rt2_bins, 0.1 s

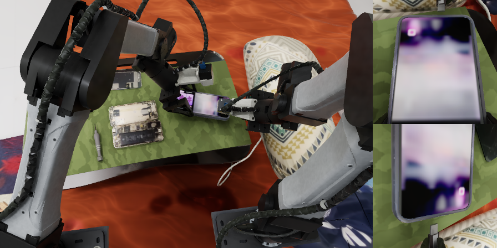R 296 -239 72, 48 27 -84, 88 -22 43, 8. L 342 -111 65, -29 -62 -73, -95 26 15, 80. Camera -14 -4 689, 42 -12 -90, -13 -99 7

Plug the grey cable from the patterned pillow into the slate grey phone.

0 129 128 128 128 128 128 255 128 127 128 128 128 127 148
